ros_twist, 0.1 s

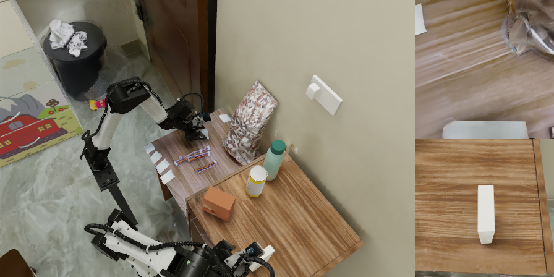R 220 -416 401, 71 3 -70, 4 -100 0, 94. L 464 200 40, 66 -26 -71, -38 -93 -1, 54. Camera 46 -520 1285, 28 46 -84, 85 -52 0

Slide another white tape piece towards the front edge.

right_twist: {linear: {x: 0.000, y: 0.000, z: 0.000}, angular: {x: 0.00, y: 0.00, z: 0.00}}
right_gripper: {position: 0.094}
left_twist: {linear: {x: -0.099, y: -0.062, z: -0.005}, angular: {x: 0.02, y: 0.06, z: -0.45}}
left_gripper: {position: 0.048}
